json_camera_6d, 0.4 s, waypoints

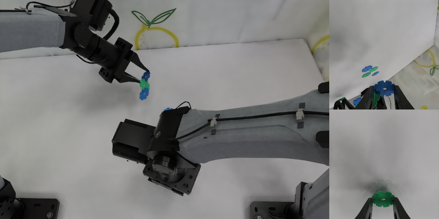R 16 161 607, 2 49 87, 91 35 -21, 31. L -59 -89 678, 71 34 62, 52 -85 -12, 31. Camera 640, -1 -47 -88
{"right": {"position": [0.016, 0.161, 0.607], "rotation": [0.411, -0.800, 0.436, 0.911, 0.352, -0.214], "gripper": 0.031}, "left": {"position": [-0.059, -0.089, 0.678], "rotation": [-0.483, -0.406, 0.776, 0.516, -0.848, -0.122], "gripper": 0.031}}

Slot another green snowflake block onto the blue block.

{"right": {"position": [-0.016, 0.100, 0.596], "rotation": [0.458, -0.662, 0.594, 0.816, 0.578, 0.015], "gripper": 0.021}, "left": {"position": [-0.059, -0.089, 0.678], "rotation": [-0.484, -0.404, 0.777, 0.515, -0.849, -0.120], "gripper": 0.021}}
